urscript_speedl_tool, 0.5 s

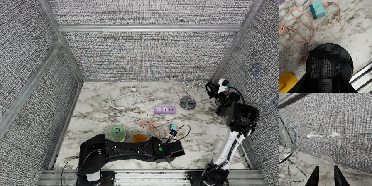R 469 704 656, -52 -13 85, 84 12 53, 26. L 140 785 252, 28 87 41, 82 0 -57, 50. Camera 893, 0 77 64, 100 0 0

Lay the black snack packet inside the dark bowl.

speedl(in_tool([0.000, 0.000, 0.000, 0.00, 0.00, 0.00]), a=5) # right
rq_move(186) # right
speedl(in_tool([-0.023, 0.017, 0.042, 0.00, 0.00, 0.00]), a=5) # left
rq_move(128) # left
